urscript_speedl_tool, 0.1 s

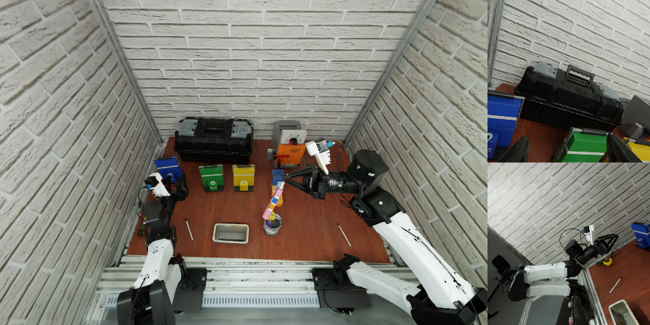R 124 446 297, -100 1 9, 8 59 80, 3. L -263 644 432, 8 -6 99, 92 -37 -10, 67. Camera 885, 1 78 62, 100 -1 0

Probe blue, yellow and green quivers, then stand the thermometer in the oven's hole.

speedl(in_tool([0.123, -0.042, 0.192, 0.03, 0.32, 0.62]), a=5) # right
rq_move(255) # right
speedl(in_tool([0.135, 0.104, -0.022, -0.31, 0.47, -0.40]), a=5) # left
rq_move(81) # left
